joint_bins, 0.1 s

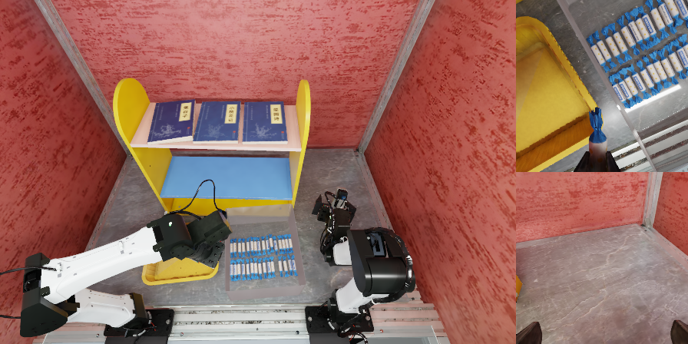R joints -1 91 15 62 11 6, 372 -344 115, 95 -21 -23, -23 -97 -5, 93. L joints -62 78 70 -67 -10 -36, 156 74 181, 27 -14 -95, -43 -90 1, 11. Camera -118 -62 887, 63 0 -77, -1 -100 -1

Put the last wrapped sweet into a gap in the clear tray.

128 128 128 128 128 128 255 122 140 138 128 125 116 20
